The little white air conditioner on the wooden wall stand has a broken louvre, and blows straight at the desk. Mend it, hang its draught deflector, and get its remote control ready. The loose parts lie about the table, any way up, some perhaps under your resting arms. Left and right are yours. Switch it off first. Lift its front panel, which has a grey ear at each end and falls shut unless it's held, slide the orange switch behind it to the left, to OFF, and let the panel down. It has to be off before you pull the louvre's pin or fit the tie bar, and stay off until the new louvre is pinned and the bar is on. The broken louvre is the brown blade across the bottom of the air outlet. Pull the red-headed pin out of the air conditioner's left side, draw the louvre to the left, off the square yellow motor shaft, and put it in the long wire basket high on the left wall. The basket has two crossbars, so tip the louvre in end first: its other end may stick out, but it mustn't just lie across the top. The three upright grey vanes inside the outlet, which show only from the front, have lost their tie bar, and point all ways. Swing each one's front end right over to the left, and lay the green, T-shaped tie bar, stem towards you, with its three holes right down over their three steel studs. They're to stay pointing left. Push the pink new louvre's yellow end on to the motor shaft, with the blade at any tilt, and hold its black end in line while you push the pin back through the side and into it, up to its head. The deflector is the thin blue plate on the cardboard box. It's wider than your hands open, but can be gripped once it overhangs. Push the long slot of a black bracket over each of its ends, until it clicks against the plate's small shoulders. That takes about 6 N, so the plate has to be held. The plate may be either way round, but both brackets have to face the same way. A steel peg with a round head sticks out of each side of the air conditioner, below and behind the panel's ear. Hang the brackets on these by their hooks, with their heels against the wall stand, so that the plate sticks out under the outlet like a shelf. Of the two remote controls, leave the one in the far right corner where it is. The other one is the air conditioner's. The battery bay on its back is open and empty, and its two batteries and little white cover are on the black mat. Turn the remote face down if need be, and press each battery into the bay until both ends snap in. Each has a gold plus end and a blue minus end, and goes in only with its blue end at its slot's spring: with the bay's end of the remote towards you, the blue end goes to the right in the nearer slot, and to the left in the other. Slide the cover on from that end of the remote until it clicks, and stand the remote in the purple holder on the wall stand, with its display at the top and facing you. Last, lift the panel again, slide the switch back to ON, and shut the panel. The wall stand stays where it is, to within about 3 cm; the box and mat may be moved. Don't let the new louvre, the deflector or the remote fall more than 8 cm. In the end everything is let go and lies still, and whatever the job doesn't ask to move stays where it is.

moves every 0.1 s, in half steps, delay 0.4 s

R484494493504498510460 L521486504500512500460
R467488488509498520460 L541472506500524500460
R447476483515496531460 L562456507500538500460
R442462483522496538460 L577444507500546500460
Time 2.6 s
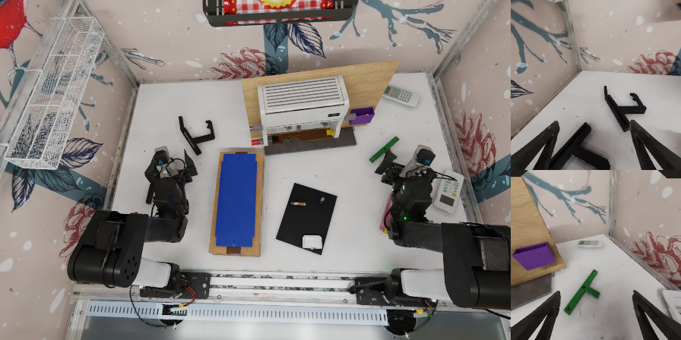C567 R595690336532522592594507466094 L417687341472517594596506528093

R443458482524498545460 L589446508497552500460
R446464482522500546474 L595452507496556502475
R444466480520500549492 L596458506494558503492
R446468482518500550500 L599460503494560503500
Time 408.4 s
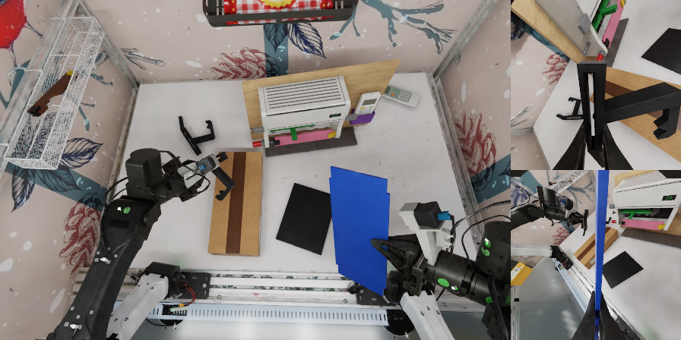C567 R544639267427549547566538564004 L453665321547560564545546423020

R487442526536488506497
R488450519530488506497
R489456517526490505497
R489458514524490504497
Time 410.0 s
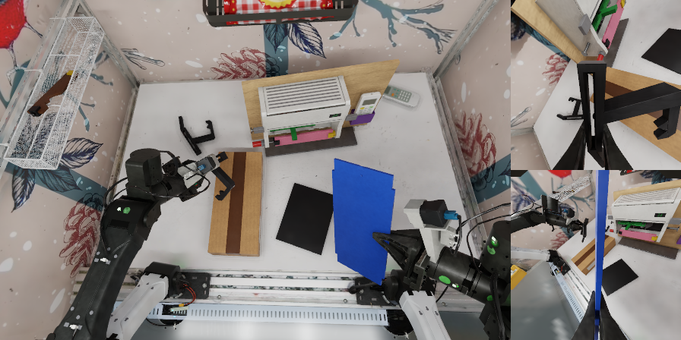C567 R544636269425543551565533568004 L453665321547560564545546423020

R492468512517492502497
R493468513517494502497
R493468513517494502497
R493468513517494502497
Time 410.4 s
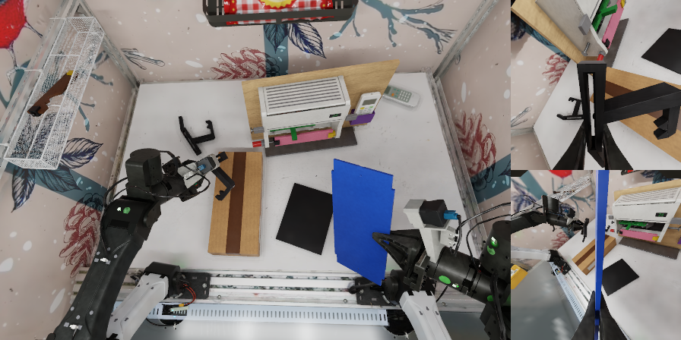C567 R544636270426543552566533567004 L453665321547560564545546423020

R499458518507506507497 L522482494511510497490
R506448525495516511497 L546462486521522492490
R511438532488526516497 L565444481529532489490
R515438539481530517497 L576434481535536486490
R518450545475534520497 L577432482538536486490
R520452546474536519497 L577432480538538486490
R520452552475538520497 L575430483538536483490
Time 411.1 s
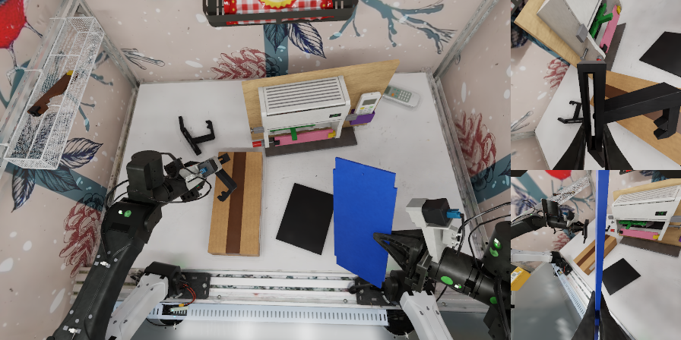C567 R545632270427543553568539562004 L458661319553555564540551424020

R518448556479538522497 L576428484538536483490
R520448563481540523497 L577428482538536483490
R520448569482542522497 L576426481541538483490
R520446574484544523497 L575428483541536483490
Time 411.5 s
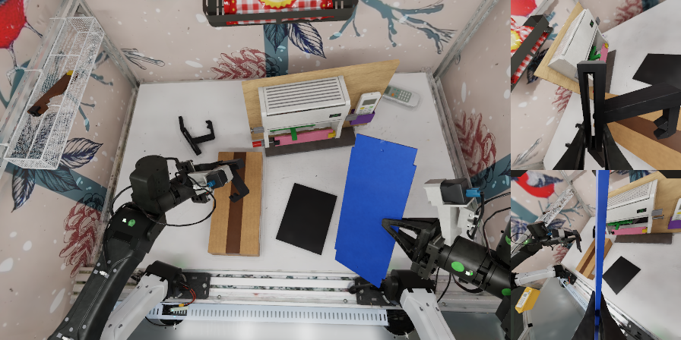C567 R548627275434547558574554541004 L469653315568540561530562427020

R520446577488544524497 L575430483541536483490
R522444584492546526497 L575428483542534482490
R521442586496546524497 L573422484543534481490
R513444570505534518497 L551434490534524485490
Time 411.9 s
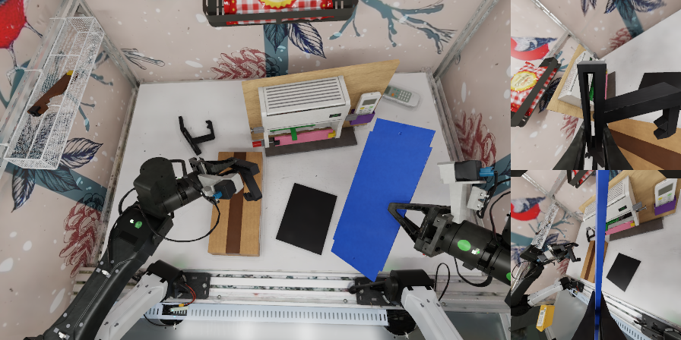C567 R550624282441552561573566515004 L481643312581524553522572434020

R510442573506534520497 L546440492531520485490
R513440579506538522497 L549440492531520485490
R512436589506542525497 L557444499528516485490
R511438599508546527497 L557450507522510488490
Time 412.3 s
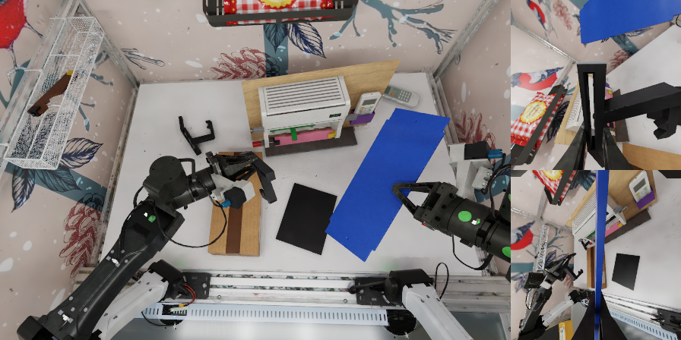C567 R553623291450557565566573487004 L492636309591509540516582444020

R508440602509548528497 L547452512518504490490
R508438602512548531497 L540452516514500491490
R507434597516550532497 L530458518511496491490
R505432596518548533497 L526466519508494494490
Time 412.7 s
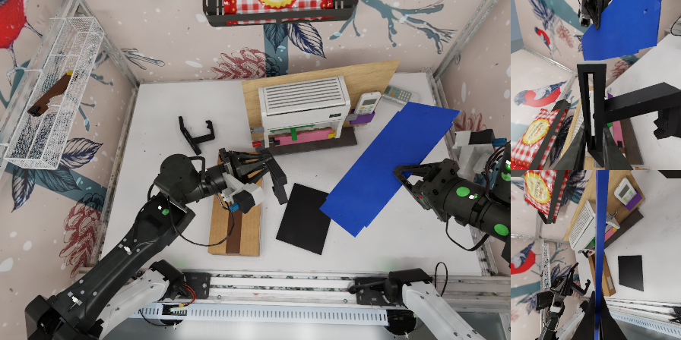C567 R554622299456560567557576469004 L499634308595503532514585450020

R499434588521544531497 L517472517506494494490
R501432581525540529497 L510472515506494494490
R497436567526534525497 L506472514506494494490
R496444560525528521497 L505472513506494494490
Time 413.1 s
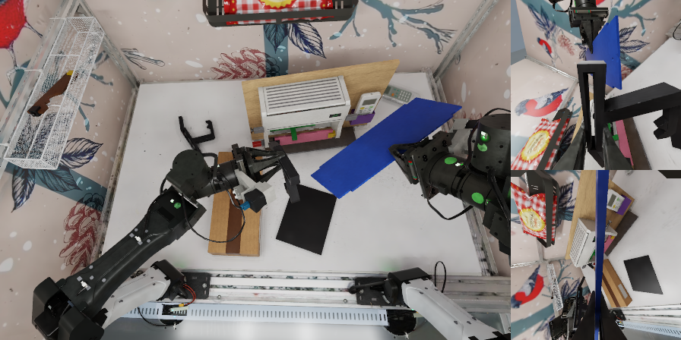C567 R554623310465562570539578451004 L505632309596500529514587452020

R491448547524520515497 L505474513504494496490
R487450537523514511497 L505476513504496496490
R485450530524510506497 L506476511504496496490
R482452527524508506497 L506476511504496496490
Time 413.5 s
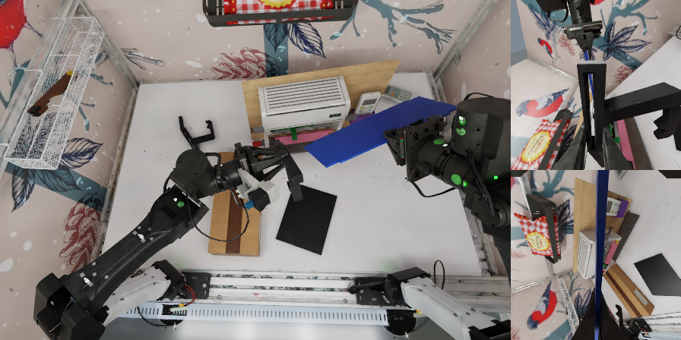C567 R554622317471560574523580444004 L505631309595500530515587453020

R489452529524506504497 L504476510504496496490
R495450528524506504497 L504482510501496496490
R501448528524506504497 L506488508500496497490
R499446527526504505497 L506492508499498499490
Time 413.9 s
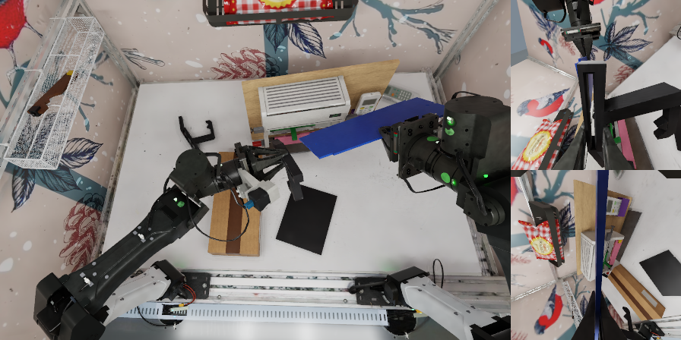C567 R551622318473560575519580443004 L505631309595499530515587453020

R498446526526504505497 L506492508
R496446527526502505497 L504492510
R496446527526502505497 L504492510
R496446527524502504497 L504492510
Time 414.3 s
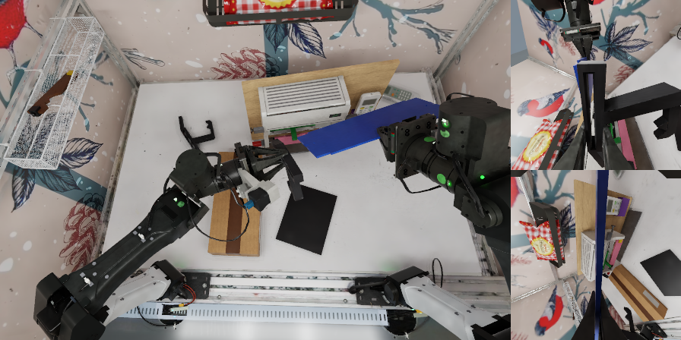C567 R551622318474560576518580443004 L506631309595499530515587453020

R496446527526502505497 L504492510
R496446527524502504497 L506492508
R498444526526502505497 L504490507
R498444526526502505497 L502486504
R498444526526502505497 L502486504
R496444524526502505497 L502486504
R496444524526502505497 L502486504
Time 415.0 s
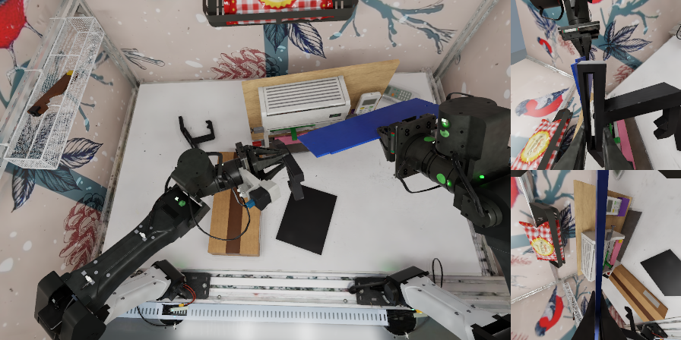C567 R551622318474560576518580443004 L506632310595500530515587453020

R496448524524502504497 L502486504
R498448523524502504497 L502486504
R498450523523502502497 L500488503
R496450521521502504497 L500496503
R498452520521502504497
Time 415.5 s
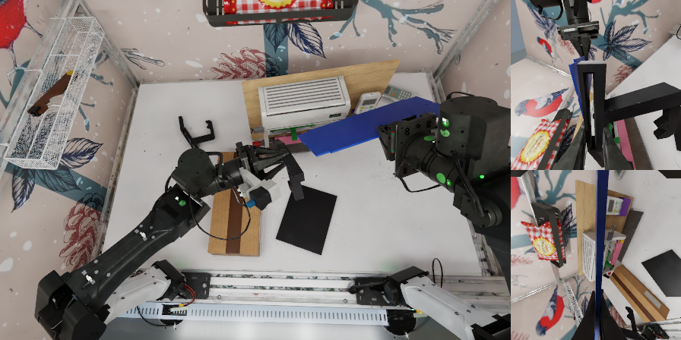C567 R551622319474559577518581444004 L506631310595500530515587453020

R498452520521502504497
R498454520521502504497
R498452520521502504497
R498452520521502504497
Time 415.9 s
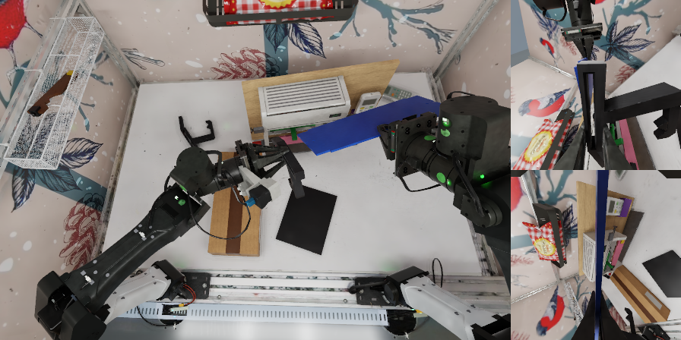C567 R551621319474558577518581444004 L506630310595499531516587454020

R498454520521502504497
R498452520521502504497
R498454520521502504497
R498452520521502504497
R498454520521502504497
R498454520521502504497
R500500500500500500497
L500500500
hold
R497490506
R496486510509500503497
R496484510509500503497
R496472516514500502497
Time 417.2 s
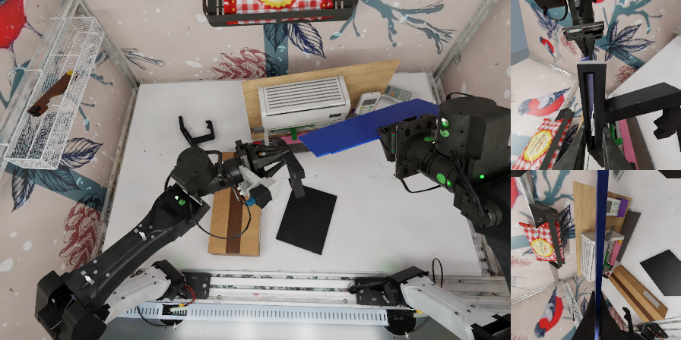C567 R552623318475561575518579442004 L506630311595499531516587453020

R495450526524500504497
R494438530530500506497
R494438530528500505497
R495444526527500504497
R496452521523500502497
R496456518520500502497
R498458517520500502497
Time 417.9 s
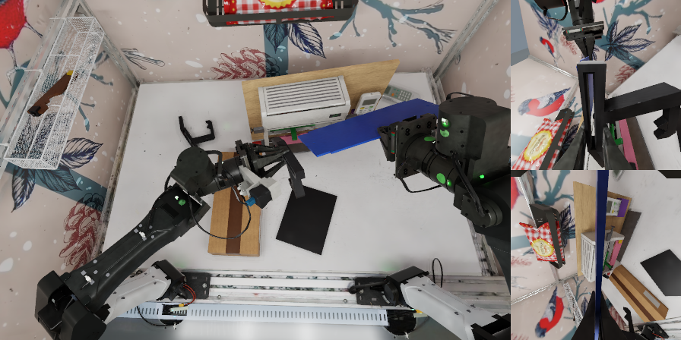C567 R551621319474558577517581444004 L506630311595499531516587453020

R498458517518500501497
R498458517518500501497
R498458517518500501497
R498460517518500501497
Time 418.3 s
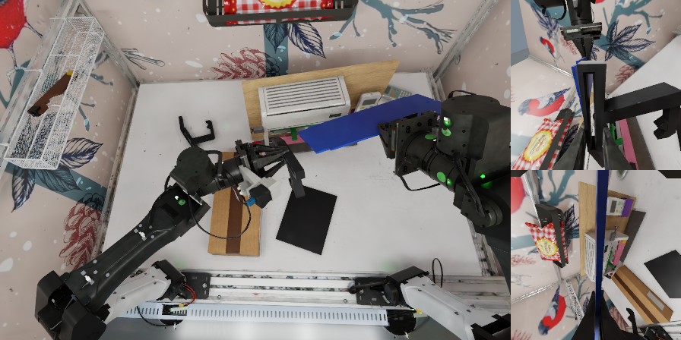C567 R551621319474557578517582445004 L506630311595499531516587453020

R498460517518500501497
R499462516518500501497
R499468513516500501497
R499468513516500501497
R500470511514500500497
R500470511514500500497
R500472511513500501497
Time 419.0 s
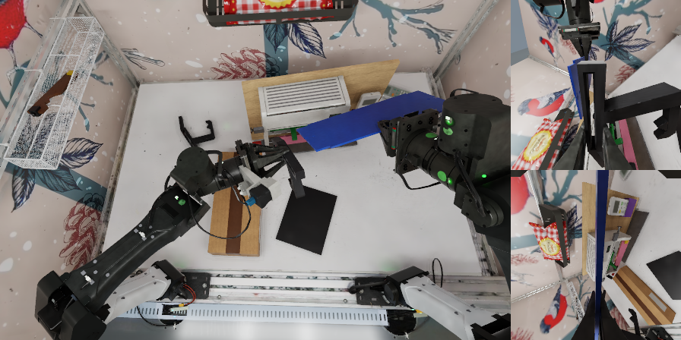C567 R551619320473555579516583447004 L506630311595499531516587453020

R500472511513502501497
R499470510513502501497
R499470510513502501497
R499472510513500501497
R499472510513500501497
R499474510513500501497
R499474510513500501497
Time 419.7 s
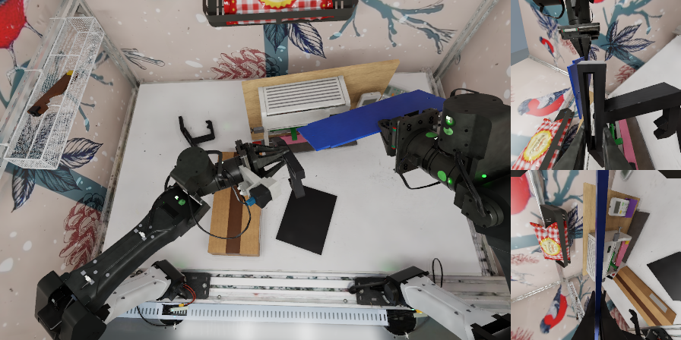C567 R551619320474555579517583448004 L506630311595499531516587453020

R499474510513500501497
R499474510513500501497
R499474510513500501497
R499476510511500503497
R500482506508500500497
R502486504
R501490501
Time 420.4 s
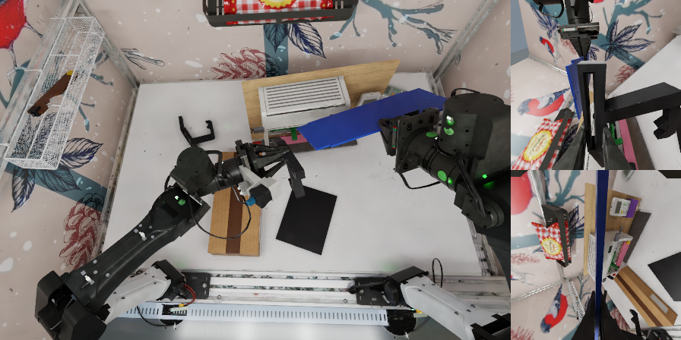C567 R551618320473554580517584449004 L506630311595499531516587453020

R501492501
R501494501
R501494501
R501494501
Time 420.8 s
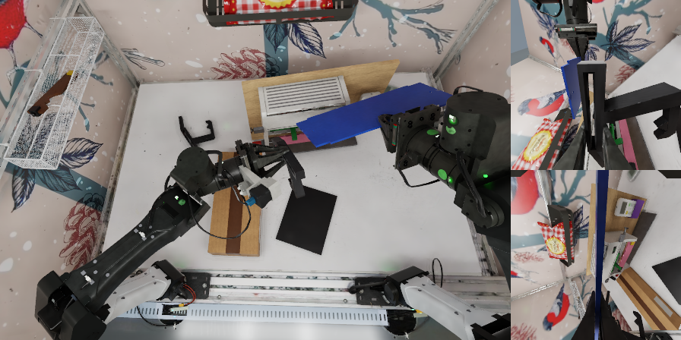C567 R551616321473551581517586451004 L506630311595499531516587453020

R501494501
R501494501
R501494501
R501494501
R500494500
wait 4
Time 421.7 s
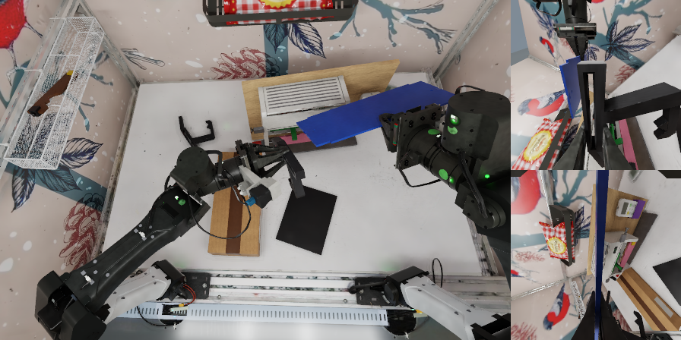C567 R551616321473551582517586452004 L506630311595499531516587453020

L499490507
L496482516500500503490
L496474521
L498476523497502506490
L495486526496500507490
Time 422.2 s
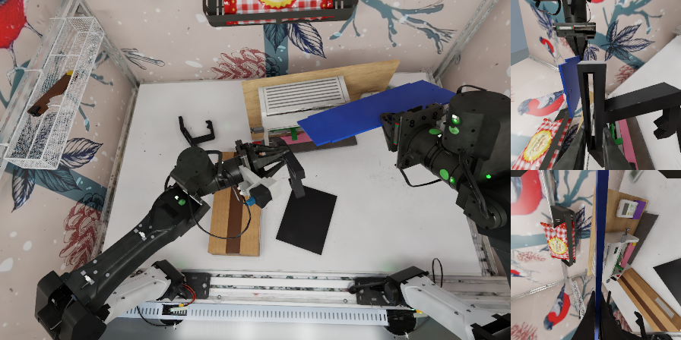C567 R551615321474550582517586452004 L506630311595499531516587453020

L495490526496502507490
L496496521496502507490
L496498518494502506490
L498500514496502504490
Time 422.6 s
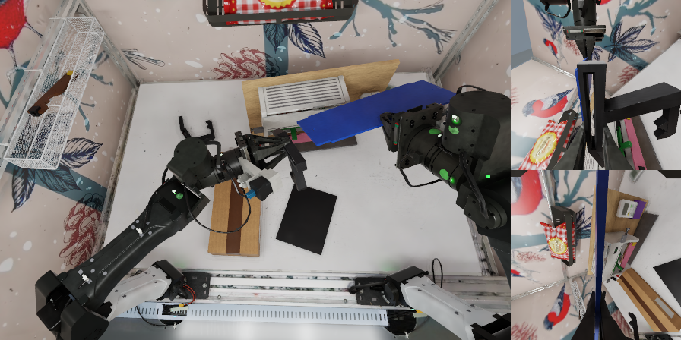C567 R551615321474550582517586452004 L507623314595498531517587454020

L496502513
L499504510
L499506507
L499508504
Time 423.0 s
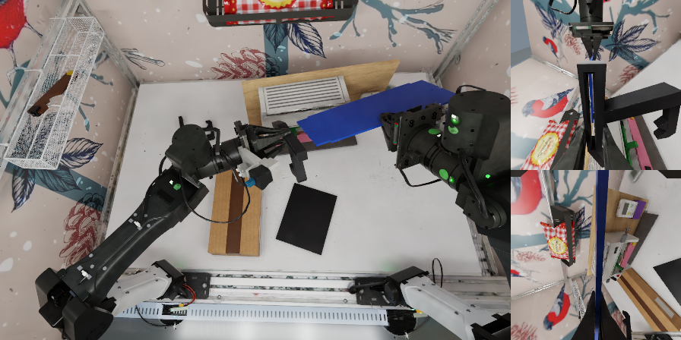C567 R551615321473551582517586452004 L507620316595500531515587453020

L497508503
L497508503
L497508503
L497508503
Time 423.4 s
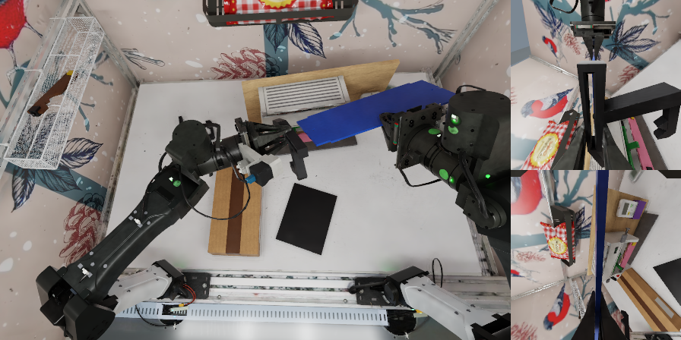C567 R551615321473551582517586452004 L507620317595501530515586452020

L497508503
L497508503
L497506503
L497506503
L497506503
L499504504
L499504504
L499504504
L497504503
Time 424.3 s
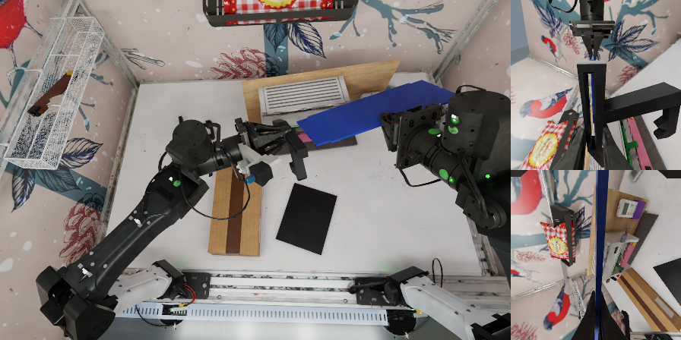C567 R551615321473550582517586452004 L507621317595501530514586452020

L497502503
L497502503
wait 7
R496502499
R490500496
R487500496
R487500496
R491500497
R493500499
hold
hold
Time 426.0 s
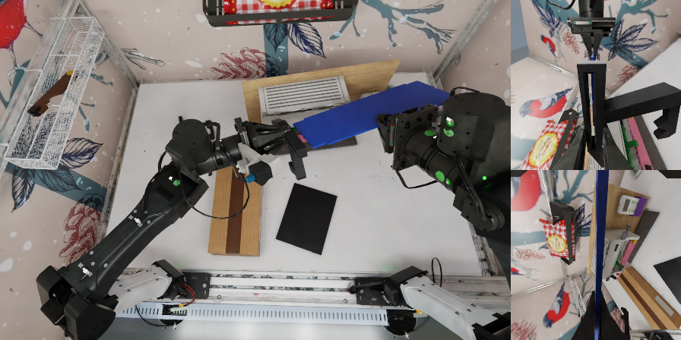C567 R548615320472551582517586453004 L507621317595501530514586452020

R506500503
R504500501
hold
hold
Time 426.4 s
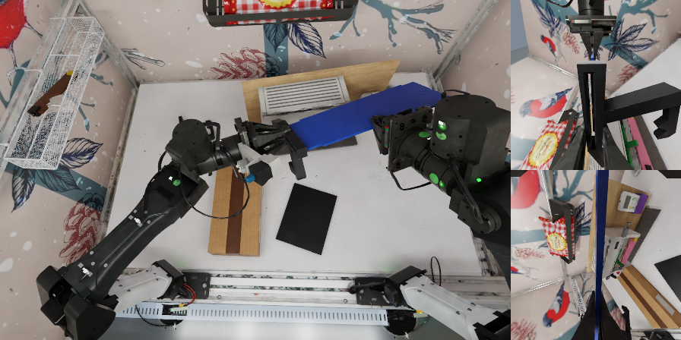C567 R547615320472550582517586453004 L507621317595501530514586452020

hold
R499502499
R494502497
R490502496
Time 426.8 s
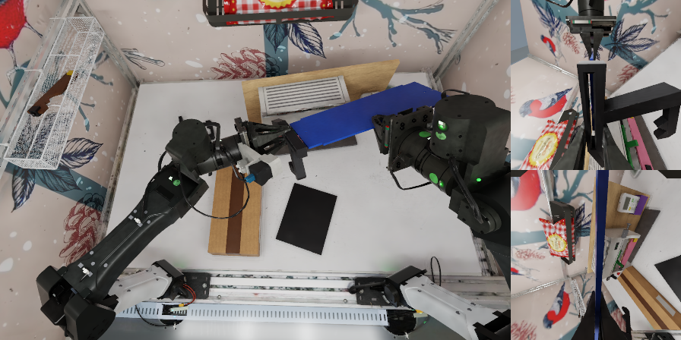C567 R547615320473550582517586452004 L507621317595501530514586452020

R489500495
R490502496
R489502497
R484504496497500503497
R480504495
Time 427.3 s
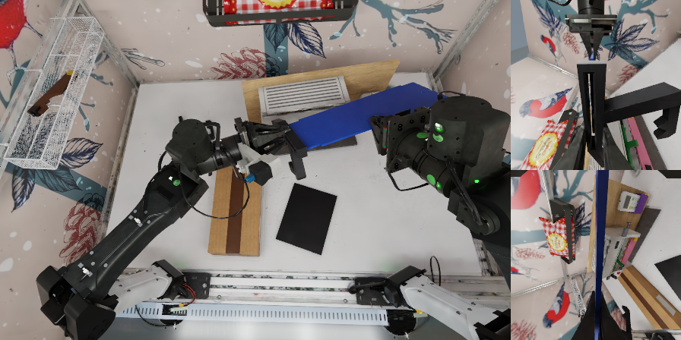C567 R546615320473550582517586453004 L507621317595502530514586452020

R484502493
R489500495
R489500495
R490500496
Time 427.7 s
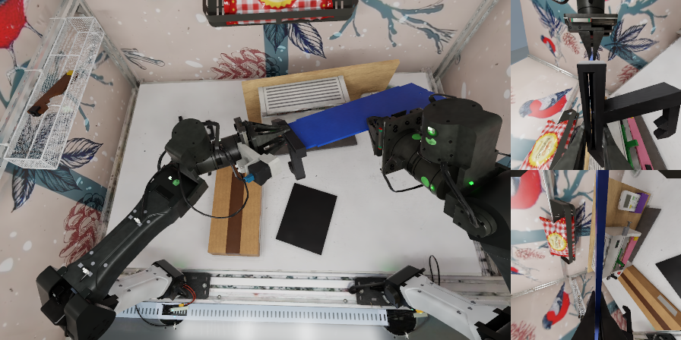C567 R544615319474550582517586452004 L506621317595502530514586451020

R491502497
R491502497
R491502497
R491502497
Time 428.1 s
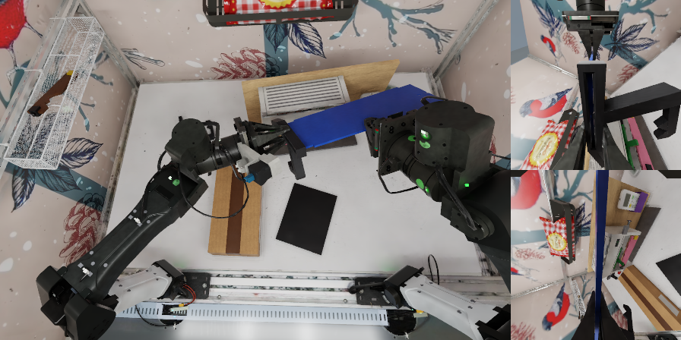C567 R543615319475550583516586452004 L506621317595502530514587452020

R491502497
R491502497
R491502497
R491502497
R491500497
R493500499
R493500499
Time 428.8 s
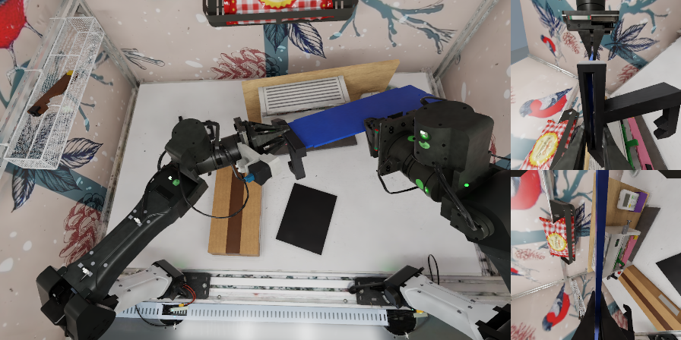C567 R543615319475550583516586452004 L506621317595502530514586452020

R489500497500494503497 L504502501
R484500496500492503497 L509504503
R480500495499490504497 L513504504
R476500494499488504497 L517506505
R472500492499486504497 L520506505
R469498489500484506497 L521506504
R466494490500482508497 L521504504501498501490
R464494488500482508497 L521504507
R467492491500482508497 L521504509500498503490
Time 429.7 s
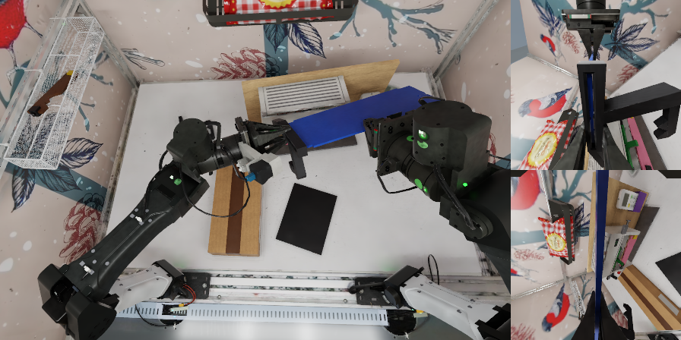C567 R543616319476551582516586451004 L507622318595502530514586451020

R470492491500484508497 L521506509
R467492491500484508497 L520506508
R466494490500482508497 L517508508
R466496490500482508497 L516510507
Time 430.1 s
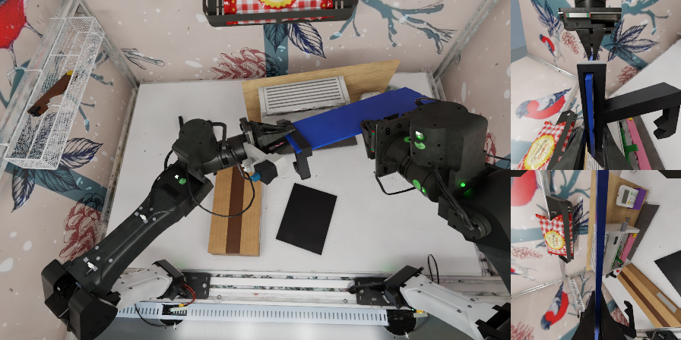C567 R542616318475552582517586451004 L509622318596501530514586451020

R466496490500482508497 L516510507
R472496492500486508497 L511506505
R477496495500488506497 L509504503
R482496496500490506497 L506502503500496503490
